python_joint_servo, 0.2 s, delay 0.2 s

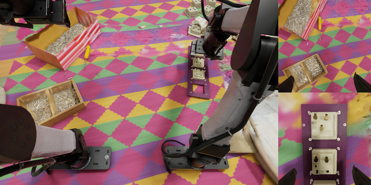R joints -13 108 74 -35 0 -2, 414 -285 60, 35 -6 -93, -19 -98 0, 83. L joints 12 77 99 -85 8 11, 273 229 317, 48 -3 -88, 0 -100 3, 92. Camera -86 1 565, 52 -1 -85, 0 -100 1
right.servo_j([-0.230, 1.890, 1.283, -0.605, -0.007, -0.035])
right.gripper.move(0.083)
left.servo_j([0.213, 1.342, 1.729, -1.483, 0.131, 0.186])
left.gripper.move(0.092)

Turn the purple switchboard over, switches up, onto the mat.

right.servo_j([-0.228, 1.919, 1.241, -0.527, -0.006, -0.033])
